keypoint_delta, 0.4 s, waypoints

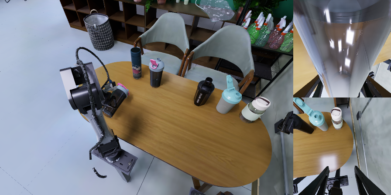R 451 403 193, 28 88 38, 83 -2 -56, 60. L -199 648 462, 41 91 -5, 82 -40 -41, 76. Camera 714, 0 78 63, 100 0 0

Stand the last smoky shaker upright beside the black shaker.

R500500500497500502504500497 L500477497479509508522490486
